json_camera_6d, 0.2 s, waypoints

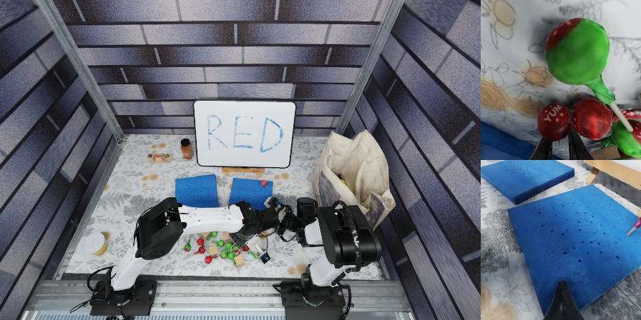R 107 218 912, -69 -7 72, 59 -63 50, 0. L 16 292 870, -3 46 89, -79 53 -30, 17. Camera 873, 0 -64 -77
{"right": {"position": [0.107, 0.218, 0.912], "rotation": [-0.420, -0.771, -0.479, 0.593, -0.633, 0.498], "gripper": 0.000}, "left": {"position": [0.016, 0.292, 0.870], "rotation": [0.610, 0.710, -0.353, -0.792, 0.531, -0.300], "gripper": 0.017}}

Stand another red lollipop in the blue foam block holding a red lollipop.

{"right": {"position": [0.111, 0.230, 0.917], "rotation": [-0.433, -0.796, -0.423, 0.613, -0.604, 0.509], "gripper": 0.000}, "left": {"position": [0.019, 0.289, 0.872], "rotation": [0.613, 0.704, -0.358, -0.790, 0.541, -0.288], "gripper": 0.016}}
